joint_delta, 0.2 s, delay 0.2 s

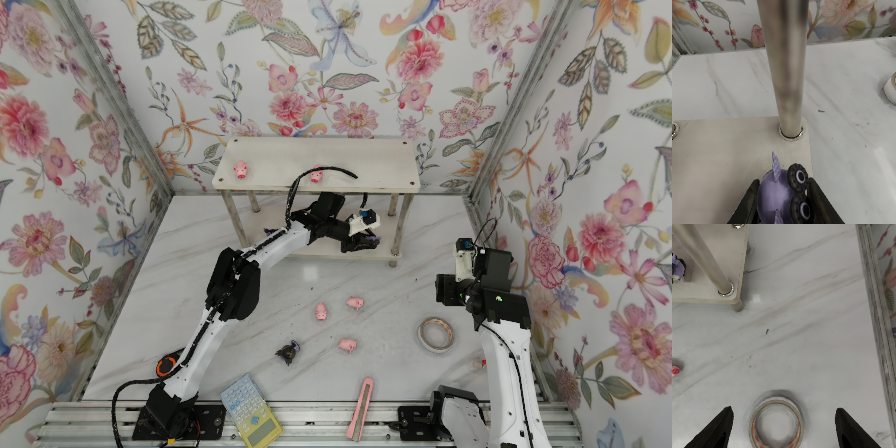R joints -13 55 52 -48 -7 -10, 264 -341 184, 63 -1 -78, -1 -100 0, 71. L joints -36 148 131 -26 45 37, 449 -163 110, 1 -87 -48, -100 3 -7, 34. Camera -125 -57 876, 64 0 -77, 0 -100 0

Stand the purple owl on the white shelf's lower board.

R500500500500500500501 L515541533561534505495
